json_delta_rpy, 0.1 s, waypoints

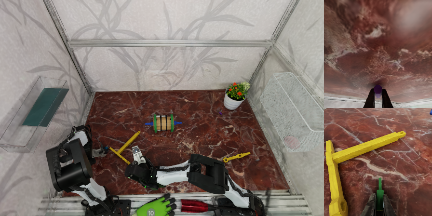R 230 186 17, 76 34 -55, 41 -91 0, 10. L 195 455 17, -20 27 -94, -81 -58 1, 10. Camera -124 66 885, 63 -1 -78, -1 -100 1

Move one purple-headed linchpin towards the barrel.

{"right": {"position": {"x": -1.2, "y": 3.5, "z": -0.4}, "rotation": {"roll": 1.0, "pitch": -1.4, "yaw": 0.4}, "grip": 0.02}, "left": {"position": {"x": 0.0, "y": 0.0, "z": 0.2}, "rotation": {"roll": -0.1, "pitch": -0.2, "yaw": -0.1}, "grip": 0.05}}
